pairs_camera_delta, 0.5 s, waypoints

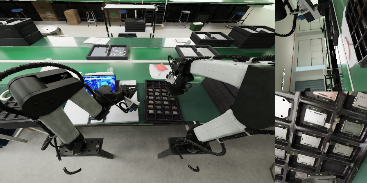R 216 26 596, -6 57 82, 97 -15 17, 28. L -11 -20 555, 82 -43 38, -9 56 83, 22. Camera 558, 1 -62 -79

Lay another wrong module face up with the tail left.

R: position x=-94 y=-42 z=-21 rotation rx=+2.8 ry=-39.1 rz=-44.2 grip=-4 | L: position x=+0 y=+0 z=+0 rotation rx=-0.1 ry=+0.0 rz=+0.1 grip=+1
